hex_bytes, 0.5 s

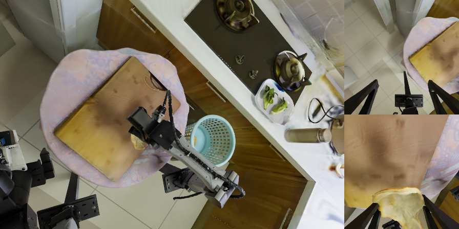R 217 851 -24, 0 100 0, 84 0 -54, 70. L -136 656 -76, -8 89 45, 98 -1 19, 93. Camera 969, 38 92 5, 93 -38 0

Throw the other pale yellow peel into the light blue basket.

A60A027CA80F7E86D6AE6800800800800800800000
